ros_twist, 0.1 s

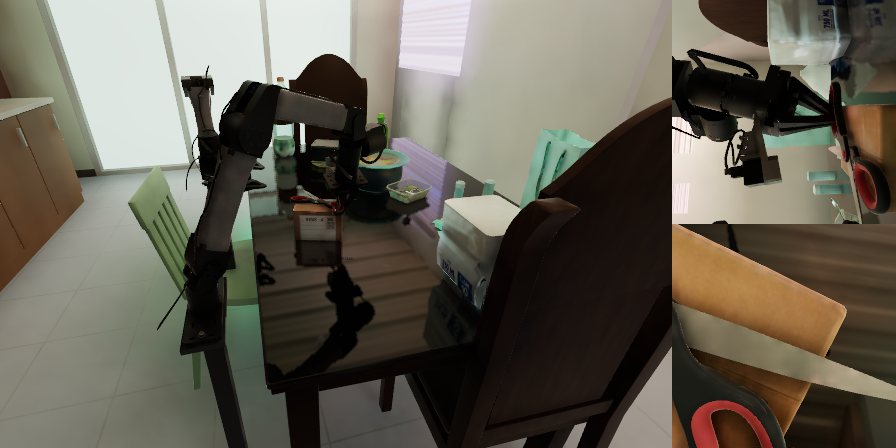R 358 -98 108, -2 28 -96, 99 12 1, 10. L 151 9 168, 75 -66 -1, 1 3 -100, 50. Camera 124 -916 501, 22 85 -47, 97 -26 0

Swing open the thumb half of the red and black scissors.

right_twist: {linear: {x: -0.006, y: -0.002, z: 0.002}, angular: {x: 0.03, y: 0.05, z: 0.04}}
right_gripper: {position: 0.023}
left_twist: {linear: {x: 0.000, y: 0.000, z: 0.000}, angular: {x: 0.00, y: 0.00, z: 0.00}}
left_gripper: {position: 0.050}
